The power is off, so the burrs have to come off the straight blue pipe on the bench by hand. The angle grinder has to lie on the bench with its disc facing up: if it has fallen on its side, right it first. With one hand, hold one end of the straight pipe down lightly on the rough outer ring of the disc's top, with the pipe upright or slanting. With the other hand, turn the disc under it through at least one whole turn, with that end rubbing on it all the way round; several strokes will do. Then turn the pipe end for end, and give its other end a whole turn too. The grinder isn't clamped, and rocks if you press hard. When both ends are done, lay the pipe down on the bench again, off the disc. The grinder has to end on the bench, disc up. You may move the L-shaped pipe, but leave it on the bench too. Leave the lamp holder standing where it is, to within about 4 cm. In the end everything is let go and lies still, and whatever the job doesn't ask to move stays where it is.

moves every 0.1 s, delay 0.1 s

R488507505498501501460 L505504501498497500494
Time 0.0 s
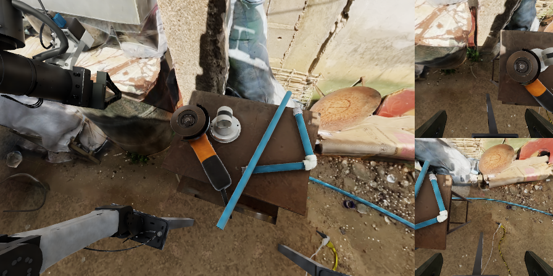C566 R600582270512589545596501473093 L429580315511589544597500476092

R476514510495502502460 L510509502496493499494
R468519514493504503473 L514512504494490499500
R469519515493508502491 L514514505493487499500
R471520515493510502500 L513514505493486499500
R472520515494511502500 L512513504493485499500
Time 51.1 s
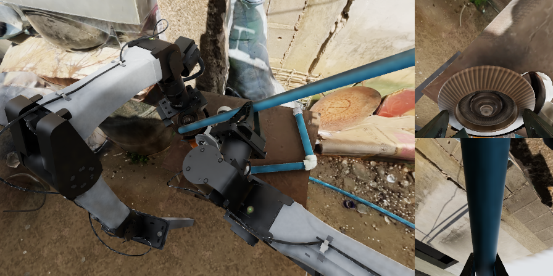C566 R512589304538506592442424529020 L466630323500600497588501547087

L494512497497566502500
R502498499 L494512497497549502500
R503498499 L494512497497531502500
R503498499 L494512497497516503500
R503498499 L494512497497509503500
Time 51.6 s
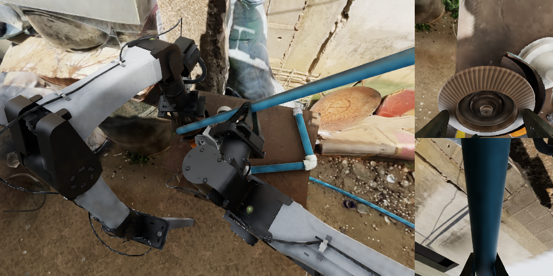C566 R511590305537507593442424529020 L466630323499600497600500491087

R503498499 L495497499499505502500
R503499499 L496484501500504501500
R503499499 L498475504502503500500
R502499499 L501474509505502499500
R502499499 L502480511506478498500
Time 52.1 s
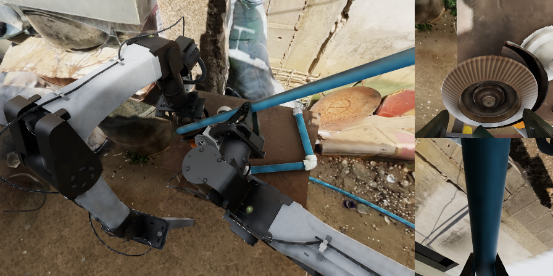C566 R511590305537507593442424529020 L465628322498600495599501486087

R502499499 L500486508504454499500
R502499499 L499487507504437499500
R502499500 L500487507504430499500
L500496507504448499500
L500502507504467499500
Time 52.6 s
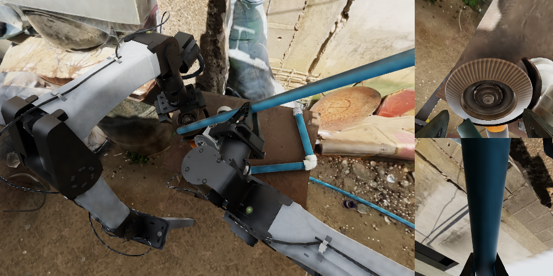C566 R511590304537507593442424529020 L465627322499600495592503539087

L499507505503483500500
L496509501501491501500
L496508500500495501500
L495507500500497501500
L495507500499498502500
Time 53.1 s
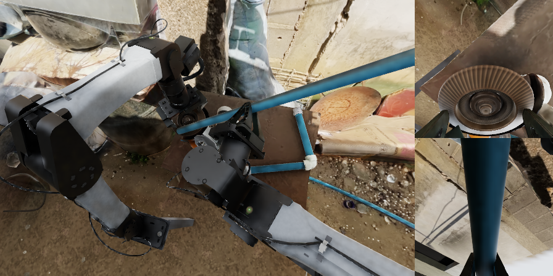C566 R511590304537507592442424529020 L466630323500600497583501556087

L495508499498498502500
L495511498498498502500
L494512498497499503500
L494512497497499503500
L494512497497499503500
L494512497497499503500
L494512497497499503500
L494512497497499503500
L494512497497499503500
L494512497497499503500
L494512497497499503500
L494512497497499503500
L494512497497499503500
L494512497497499503500
L494512497497499503500
L494512497497499503500
R501501500 L494512497497523503500
R502501500 L494512497497546502500
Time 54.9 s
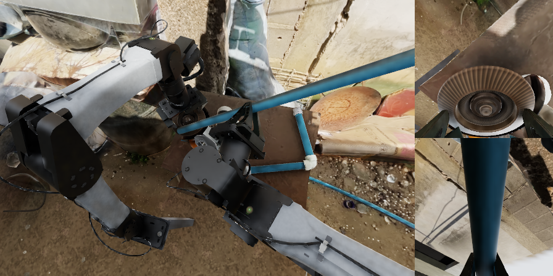C566 R511590304538507592442424529020 L466630323501600497583501556087

R502502500 L494512497497565502500
R501502499 L494512497497575502500
R500502499 L494512497497557502500
R499502498 L494512498497536502500
R499502498 L494512498497519503500
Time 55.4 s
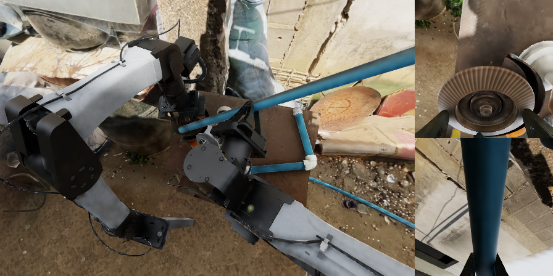C566 R512589305539506592442424530020 L466630323500600497600500494087

R499502498 L494512498497510503500
R499502498 L495497500499506502500
R499502499 L496484501500504501500
R498502499 L498475504502503500500
R497502500 L500474509505502499500
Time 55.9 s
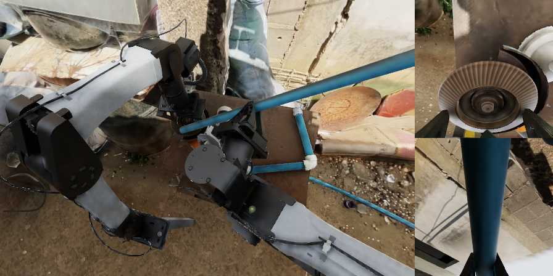C566 R513589304539506592442424530020 L465630322498600495599501483087

R497502500 L501480510506478499500
R497502500 L500485507505454499500
R497502500 L499486507504439499500
R497502500 L499486507504434499500
R497502500 L500494507504451499500
